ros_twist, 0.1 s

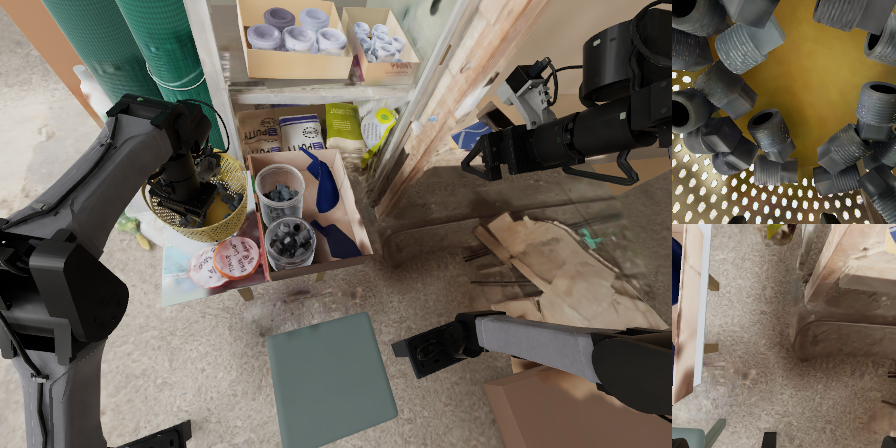R 272 -369 308, 47 -1 -88, 0 -100 1, 92. L 415 152 71, -5 10 -99, -54 -84 -5, 36. Camera 79 27 623, 38 -27 -88, -31 -94 16

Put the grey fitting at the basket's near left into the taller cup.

right_twist: {linear: {x: 0.000, y: 0.000, z: 0.000}, angular: {x: 0.00, y: 0.00, z: 0.00}}
right_gripper: {position: 0.092}
left_twist: {linear: {x: -0.011, y: 0.013, z: -0.042}, angular: {x: 0.13, y: 0.09, z: 0.03}}
left_gripper: {position: 0.035}
